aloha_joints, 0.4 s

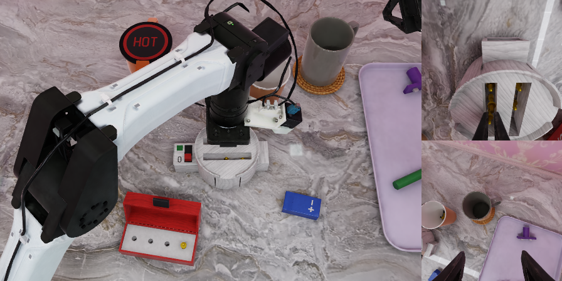R joints 2 101 105 -61 -10 -17, 438 -270 260, 52 18 -84, 33 -94 1, 64. L joints -43 135 120 -76 0 46, 328 -8 68, -1 2 -100, -100 -1 1, 8. Camera -5 1 723, 45 2 -89, 1 -100 -2
[-0.756, 2.359, 2.099, -1.329, 0.001, 0.803, 0.08, 0.026, 1.765, 1.825, -1.067, -0.175, -0.292, 0.68]

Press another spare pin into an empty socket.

[-0.757, 2.349, 2.097, -1.328, 0.000, 0.801, 0.09, 0.026, 1.765, 1.825, -1.067, -0.175, -0.292, 0.68]
